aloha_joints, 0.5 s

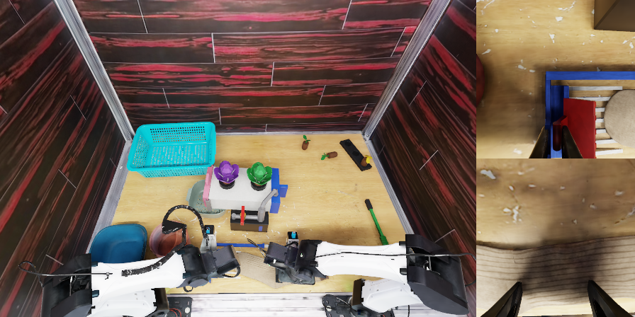R joints 68 81 39 -46 7 72, 96 -112 18, 13 0 -99, -6 -100 -1, 65. L joints -69 65 31 -42 -23 -64, 135 144 43, 44 -5 -89, -4 -100 4, 15. Camera -117 52 882, 63 0 -78, -1 -100 -1
[-1.201, 1.141, 0.541, -0.740, -0.409, -1.121, 0.16, 1.189, 1.416, 0.686, -0.795, 0.116, 1.259, 0.68]

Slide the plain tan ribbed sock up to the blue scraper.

[-1.201, 1.151, 0.542, -0.754, -0.399, -1.124, 0.00, 1.190, 1.448, 0.693, -0.694, 0.122, 1.252, 0.69]
